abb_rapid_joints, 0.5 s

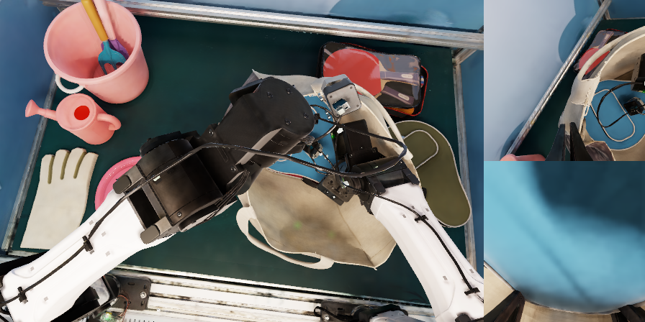R joints 20 95 68 -50 11 -39, 332 -216 92, 28 -11 -95, 81 -51 30, 82. L joints -50 107 128 -53 -21 28, 366 -43 389, 78 -37 -50, -62 -54 -57, 7. Camera 150 7 803, 25 2 -97, 11 -99 1
T_ROB_R: MoveAbsJ [20.4,94.6,68.0,-50.2,11.3,-39.2], vmax, fine, tool0;
T_ROB_R: g_MoveTo 82.2;
T_ROB_L: MoveAbsJ [-50.2,107.2,128.3,-53.4,-21.3,27.9], vmax, fine, tool0;
T_ROB_L: g_MoveTo 6.5;

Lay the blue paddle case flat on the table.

T_ROB_R: MoveAbsJ [23.1,83.9,70.1,-61.2,11.9,-39.4], vmax, fine, tool0;
T_ROB_R: g_MoveTo 41.4;
T_ROB_L: MoveAbsJ [-50.2,105.3,124.2,-50.5,-21.0,27.6], vmax, fine, tool0;
T_ROB_L: g_MoveTo 0.0;
